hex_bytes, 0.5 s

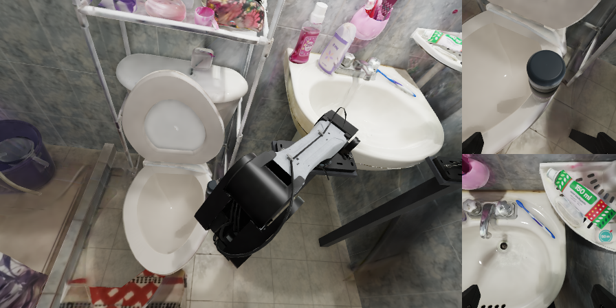R 696 134 595, 0 88 47, 100 0 -1, 95. L 92 702 289, -33 72 61, 88 -1 48, 95. Camera 449, 14 81 56, 99 -17 0

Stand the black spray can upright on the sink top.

8008008008008008000007C4859B267FA7FF801000
